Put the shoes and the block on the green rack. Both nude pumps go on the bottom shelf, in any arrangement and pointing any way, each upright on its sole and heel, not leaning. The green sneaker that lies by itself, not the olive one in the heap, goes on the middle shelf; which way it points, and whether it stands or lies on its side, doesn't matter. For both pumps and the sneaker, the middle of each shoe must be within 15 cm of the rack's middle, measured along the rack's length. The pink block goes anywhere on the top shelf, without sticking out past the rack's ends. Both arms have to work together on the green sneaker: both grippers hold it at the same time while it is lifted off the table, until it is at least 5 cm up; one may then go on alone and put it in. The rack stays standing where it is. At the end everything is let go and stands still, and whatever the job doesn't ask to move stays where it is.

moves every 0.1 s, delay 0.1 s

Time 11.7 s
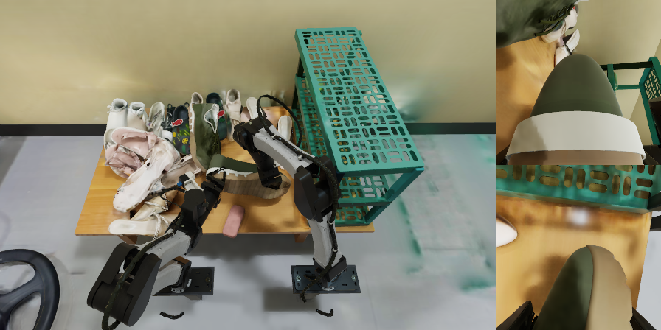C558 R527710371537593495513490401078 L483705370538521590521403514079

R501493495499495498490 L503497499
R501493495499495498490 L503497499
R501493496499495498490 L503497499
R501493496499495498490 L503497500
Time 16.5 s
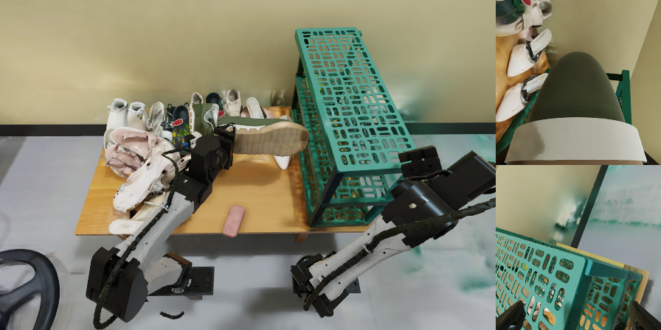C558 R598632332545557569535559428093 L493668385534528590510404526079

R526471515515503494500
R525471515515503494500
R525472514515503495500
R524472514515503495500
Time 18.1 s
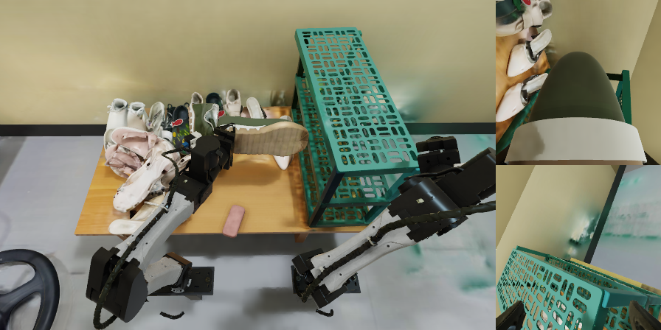C558 R605625336550544575536568436093 L493668385534528590510404526079

R500502499
R500502500
R500502499
hold
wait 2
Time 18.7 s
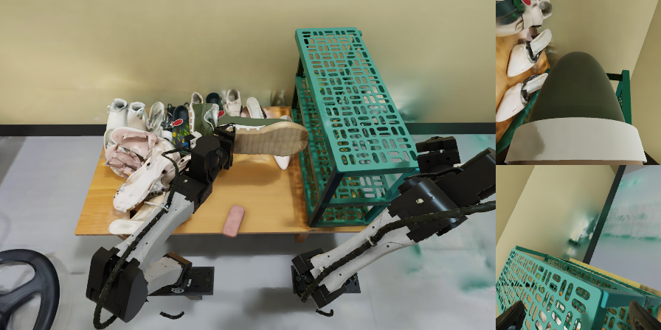C558 R605625336550544574537567435093 L493668385534528590510404526079

L513499501499506500490
L525499503499511500490
L543500509497518500490
L555501513497522501490
L562500516497525501490
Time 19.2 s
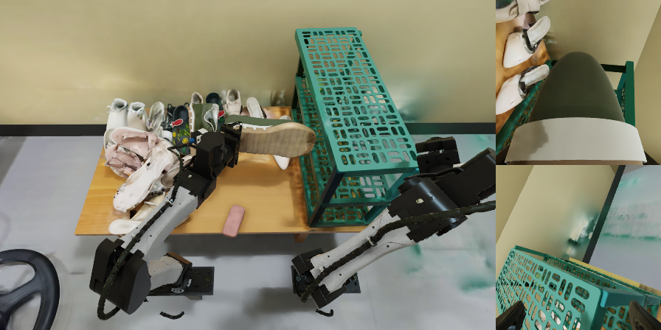C558 R605625336550545574537567435093 L500668387542530585512405528079

L563500515497526501490
L563499515498526501490
L563500513499526501490
L563503512499526500490
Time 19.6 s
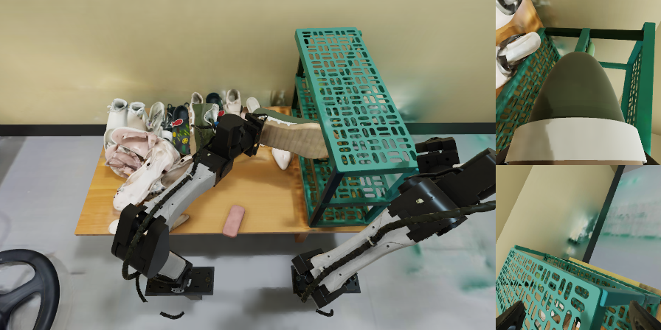C558 R605625336550545574537567435093 L519668394561533572518406528079

L562506510499526500490
L560507511499525500490
L559507511500524499490
L550509512500518499490
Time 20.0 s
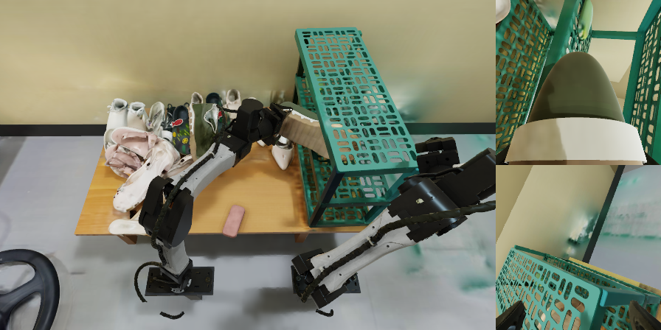C558 R605625336550545574537567435093 L538668400576531557521405524079

L542513512500512500490
L531515511500506500490
L524514512500502499490
L516517508499501500490
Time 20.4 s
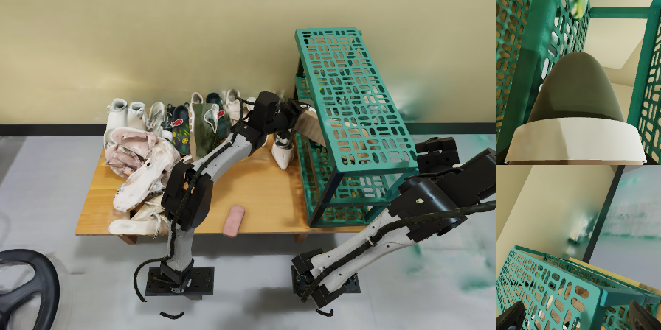C558 R605625336550545574537567435093 L551671405582530549522405521079

L510518508499500501490
L505512506
L503506504
L502505504
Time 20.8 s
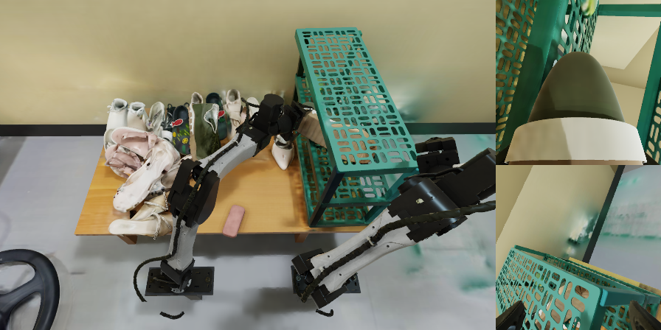C558 R605625336550545574537567435093 L554675406582531548523405523079

L502505503
L502505503
L502505503
L501505503
L501505502
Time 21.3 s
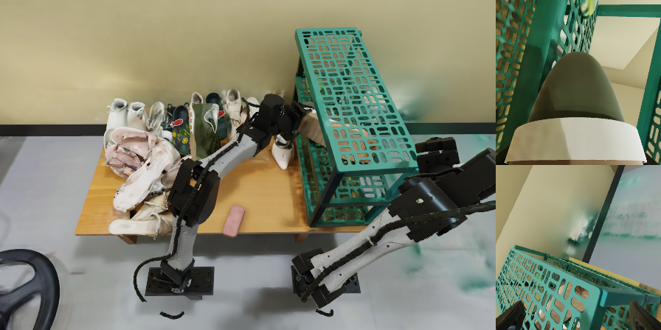C558 R605625336550545574537567435093 L554675407582531548522405523079

L500504501
L499504501
L499505501
L499505500
L499504500
L499504500
L499504500
L499504500
L500504500
L500504500
L500504500499501501515
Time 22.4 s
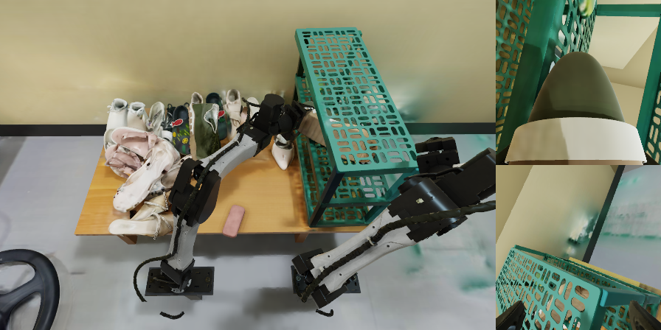C558 R605625336550545574537567435093 L555675407582530548522405522079

L500503500499501501515
L488493492501501499513
L475485482502502498500
L462489474502502500500
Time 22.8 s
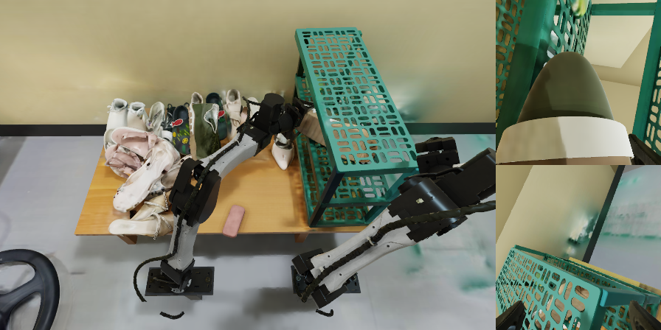C558 R605625336550545574537567435093 L554675407583528548521404520092

L452484471503501500500
L448491466509497507500
L448507460512494514500
L452529450515493525500
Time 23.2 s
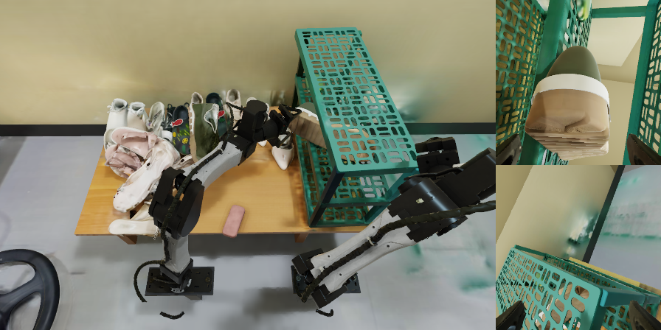C558 R605625336550545574537567435093 L541674398582529550525404515092

L453543446516491532500
L454550444517490537500
L451553444517489539500
L445554447516487540500
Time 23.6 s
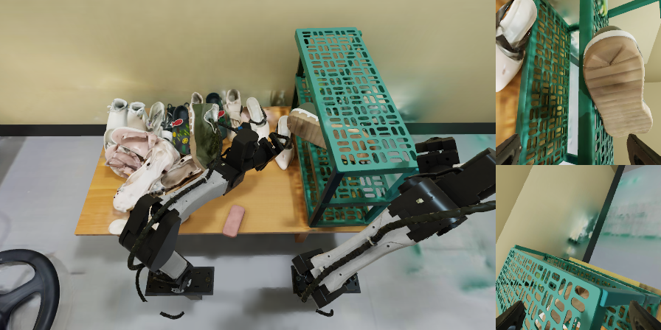C558 R605625336550545574537567435093 L529684380569540560549413500092

L440555450516485541500
L437555450516484541500
L435556451516483541500
L432556452515481540500
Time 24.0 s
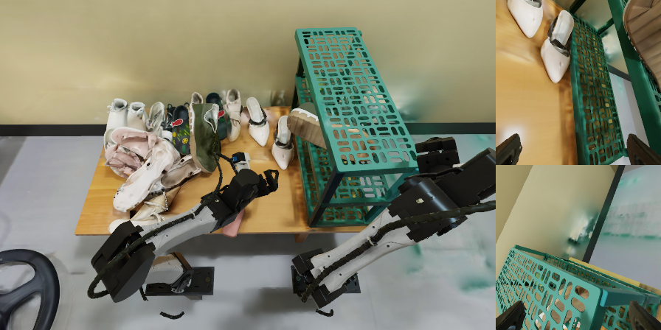C558 R605625336550545574537567435093 L517699361549548573576436490092

L430554454515480538500
L428555457516482538500
L426556460517483539500
L433546468517486533500
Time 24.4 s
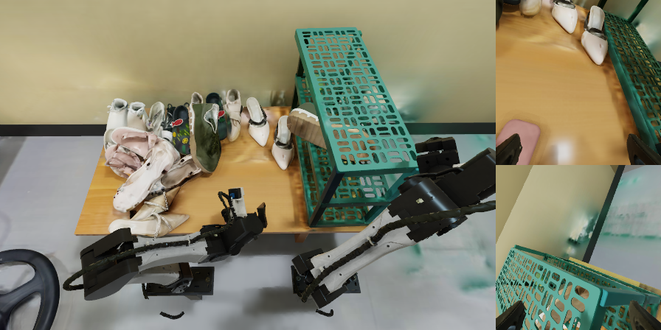C558 R605625336550545574537567435093 L504716344527549583594468488092

L441534475517489527500
L451521484514491519500
L461514489512494515500
L466507497509494511500
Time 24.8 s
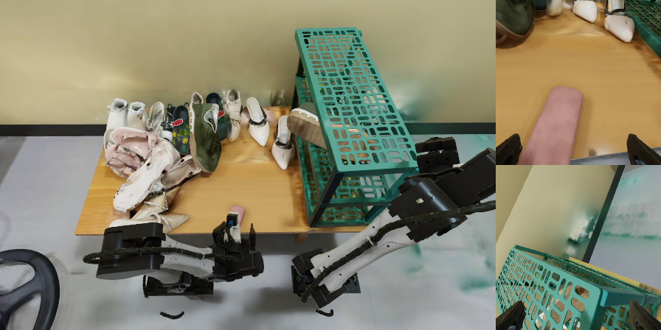C558 R605625336550545574537567435093 L495727334514543589599492488092

L471502501507495508500
L474499504506495507500
L475500503505496508500
L476501503505496508500
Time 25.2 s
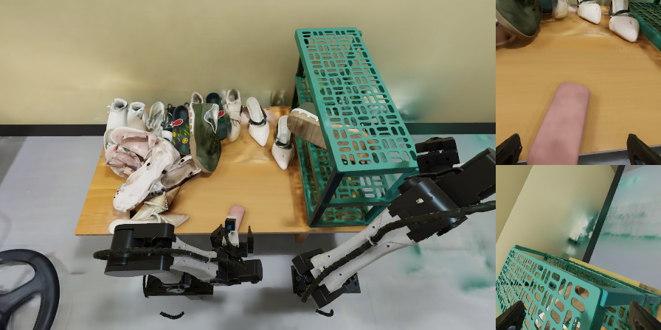C558 R605625336550545574537567435093 L493728333512541590599493490092

L476501503504497509500
L479501502504498509500
L483501502502499508500
L490500501501499505500
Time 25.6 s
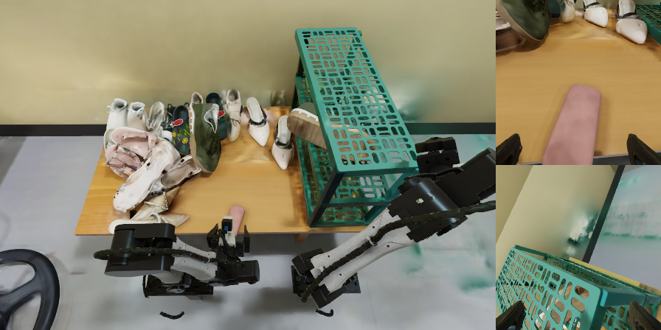C558 R605625336550545574537567435093 L489728334508538592600498492092

L495500500
L498500500
hold
hold
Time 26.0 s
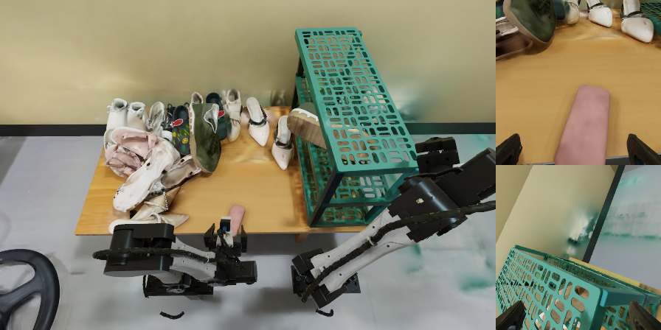C558 R605625336550545574537567435093 L486728334506538592600501493092

hold
L502500500
L502500500
L502500500
L502500500
L502500499
L502500499
L510508502497504497483
L517515505494508496483
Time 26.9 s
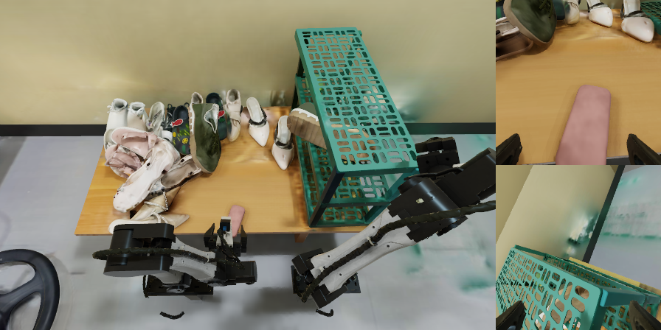C558 R605625336550545574537567435093 L487728334506538592600502493089

L517523507493511497491
L516526508493512498500
L512525506494511500500
L508522505495509501500
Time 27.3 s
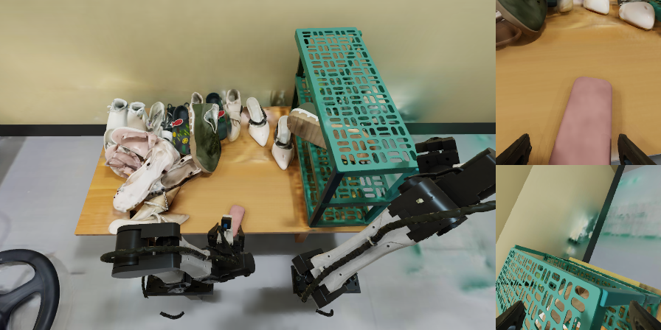C558 R605625336550545574537567435093 L487736336510543590599502487076

L509512502497507498500
L509505500498505497500
L509500499498504496500
L505501499498502497500
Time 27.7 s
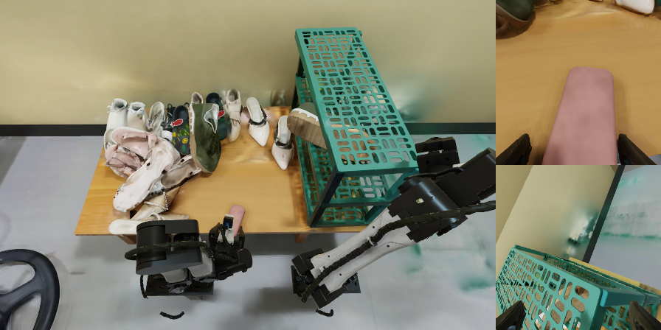C558 R605625336550545574537567435093 L488739337514545588598503483076

L503502499498502498500
L502502499
L501502499
L499502500
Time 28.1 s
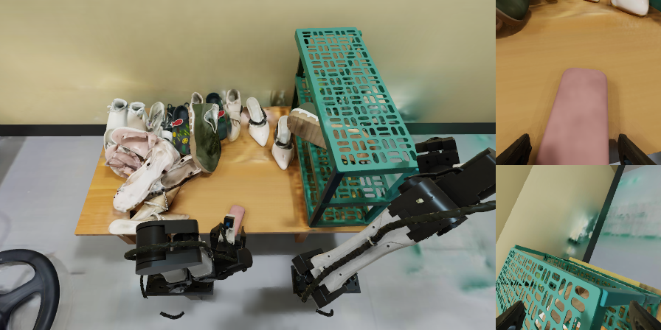C558 R605625336550545574537567435093 L489739337516546588598501481076

hold
hold
hold
hold
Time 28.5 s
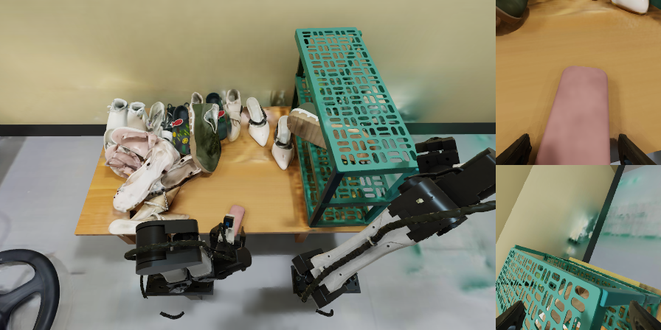C558 R605625336550545574537567435093 L489740337517546587598501480076

L500500500500500501460
L499500500500500501460
L499500500500500501460
L499501500500500500460
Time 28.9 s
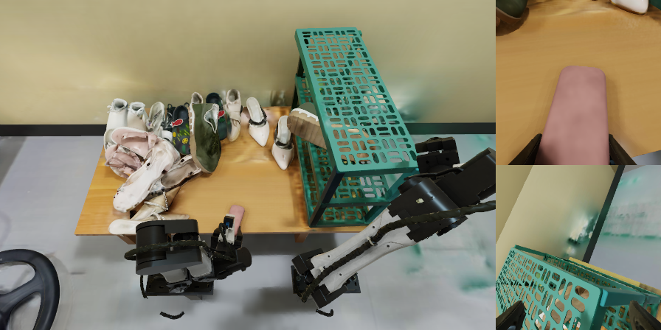C558 R605625336550545574537567435093 L489740337517546587598501480054

L499500500500499500460
L500500500500499500460
L498502499500500502490
L496503499500500504490
L496491499499501504490
L495479499499502504490
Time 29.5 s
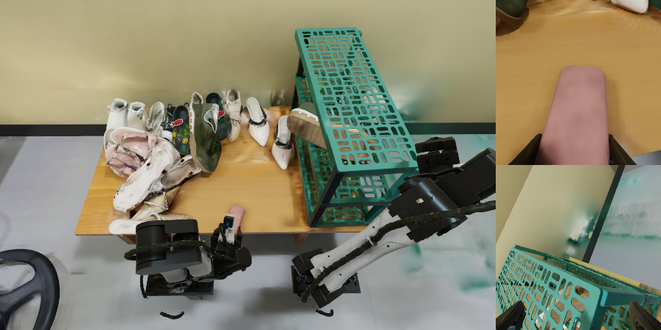C558 R605625336550545574537567435093 L489740337517547587598501480054

L505459504499508503490
L513449509498513505490
L519441512498520508490
L524439511497525510490
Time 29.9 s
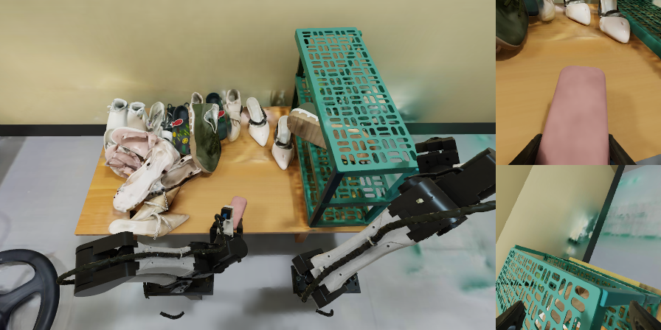C558 R605625336550545574537567435093 L492723340525543587597493476054

L526437509497529510490
L530435508497531508490
L533440507496533508490
L536443506494533507490
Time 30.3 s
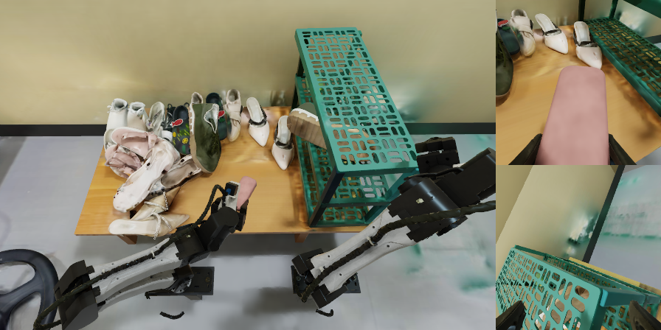C558 R605625336550545574537567435093 L497699347540544581591494459054

L538440505495533505490
L538435504496532502490
L537429503498531498490
L536425502499529496490
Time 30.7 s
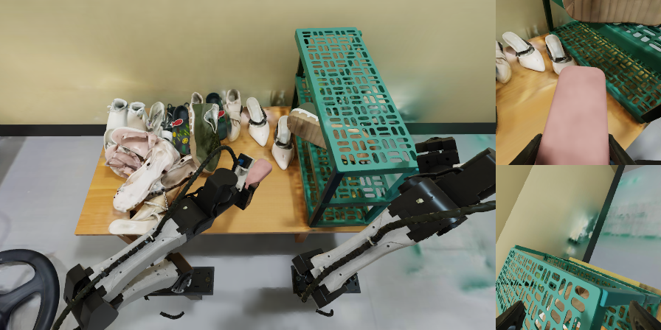C558 R605625336550545574537567435093 L506679353555550567579495438054

L538424502500527495490
L539426503500526496490
L544430501501524496490
L549433500502523496490
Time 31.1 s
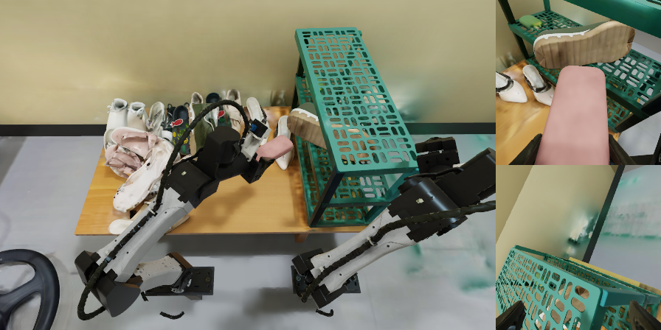C558 R605625336550545574537567435093 L517654359571547553563493423054

L558444500503522497490
L566453502503520498490
L573472504504517500490
L575487507505513502490
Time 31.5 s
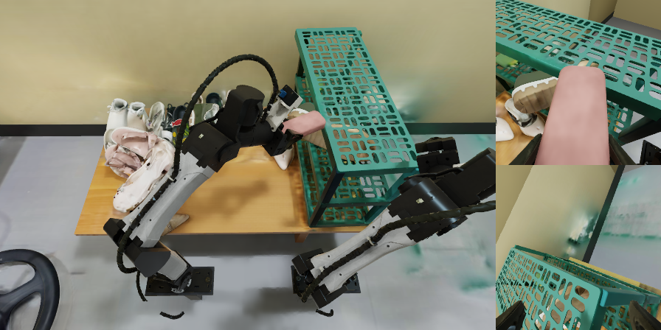C558 R605625336550545574537567435093 L534635363581543541548494412054

L568500505504510502490
L561505504504508501490
L545509506504506499490
L536508508504504497490
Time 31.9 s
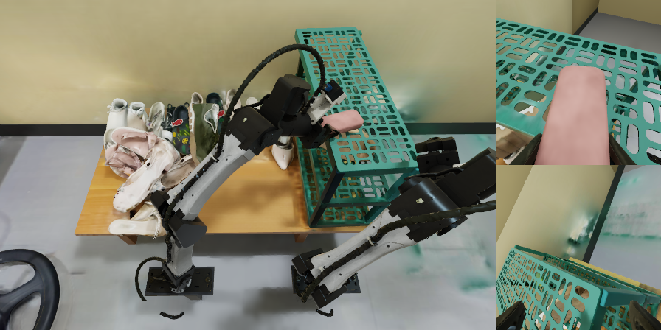C558 R605625336550545574537567435093 L556637365583545532538497407053

L524507508503502497490
L520505507503502496490
L516506505502501497490
L515506503502502498490
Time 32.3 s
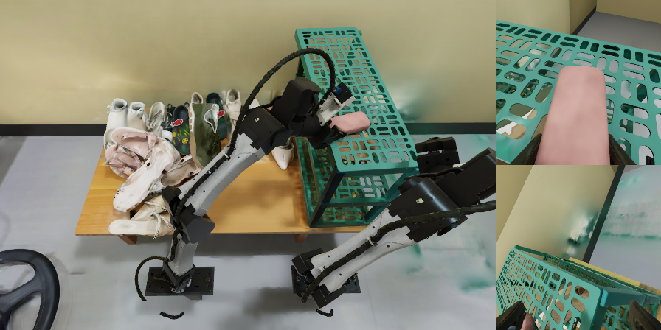C558 R605625336550545574537567435093 L561640367584544532536498407053

L512506501
L511506500
L511506500
L511506500
L510506500
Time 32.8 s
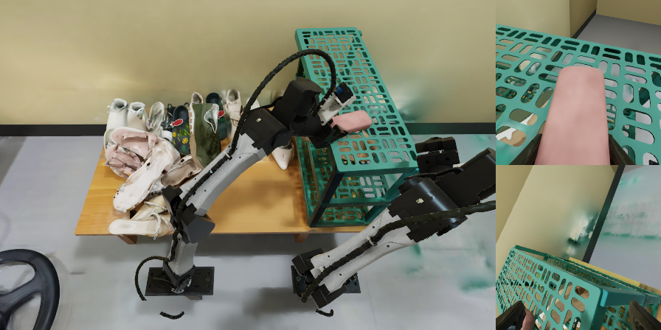C558 R605625336550545574537567435093 L562640368585542532536499407053

L507506500
L504506500
L502506500
L501506500
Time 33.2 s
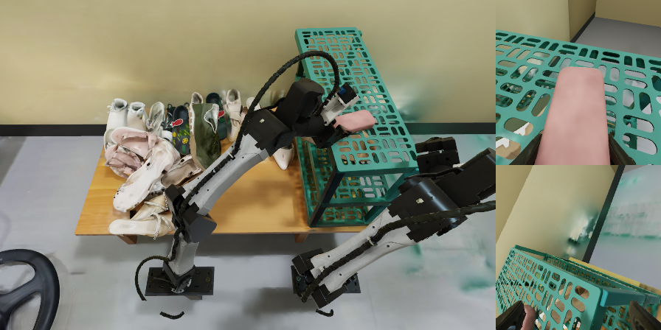C558 R605625336550545574537567435093 L564640368585541532535500406053

L500506499
L500506499
L500506499
L500506499
L500506499
L500505499
L500505499
L500505499
L500505499
L500505499498500501540
L500505499498500501540
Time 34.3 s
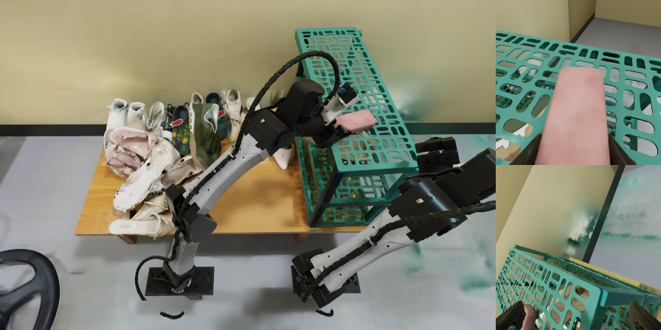C558 R605625336550545574537567435093 L564640368585541532535500406056

L485491492499501500533
L467477488500500498500
L452471483500499497500
L440464480499498495500
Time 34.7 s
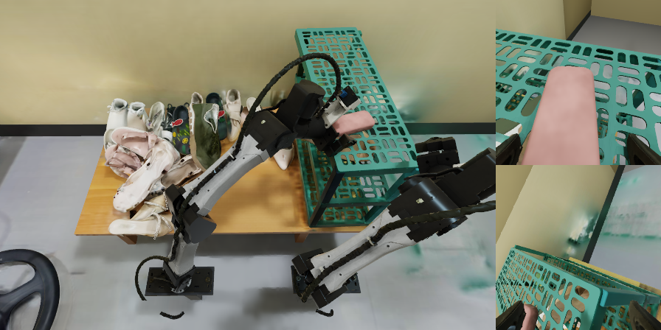C558 R605625336550545574537567435093 L563640366586542529532499405092

L432468493498493488500
L430471507498489481500
L440487521504482479500
L454498530511477480500
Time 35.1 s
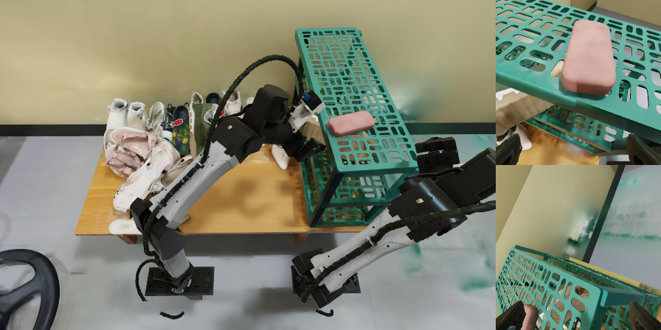C558 R605625336550545574537567435093 L542646365582547531541487410092

L475505528517477481500
L485505530521476482500
L493510535522476484500
L498516539523475485500
